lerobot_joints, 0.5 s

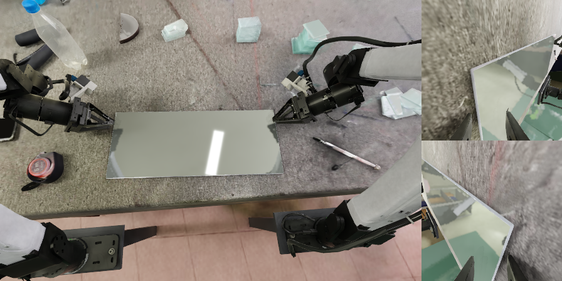R joints -12 117 67 -57 -46 -28, 307 -239 23, -4 75 -66, 14 -65 -75, 32. L joints 14 117 69 -57 48 26, 322 251 28, 1 -76 -65, -9 -64 76, 32. Camera 57 -6 541, 36 -5 -93, -8 -100 3
{"right_j1.pos": -11.8, "right_j2.pos": 117.1, "right_j3.pos": 67.0, "right_j4.pos": -56.9, "right_j5.pos": -45.9, "right_j6.pos": -27.6, "right_grip.pos": 34, "left_j1.pos": 13.7, "left_j2.pos": 117.3, "left_j3.pos": 69.2, "left_j4.pos": -57.3, "left_j5.pos": 48.4, "left_j6.pos": 25.7, "left_grip.pos": 35}

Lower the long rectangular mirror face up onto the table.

{"right_j1.pos": -20.4, "right_j2.pos": 114.4, "right_j3.pos": 80.8, "right_j4.pos": -78.6, "right_j5.pos": -43.2, "right_j6.pos": -36.5, "right_grip.pos": 36, "left_j1.pos": 20.6, "left_j2.pos": 115.3, "left_j3.pos": 81.9, "left_j4.pos": -79.6, "left_j5.pos": 44.1, "left_j6.pos": 37.5, "left_grip.pos": 35}
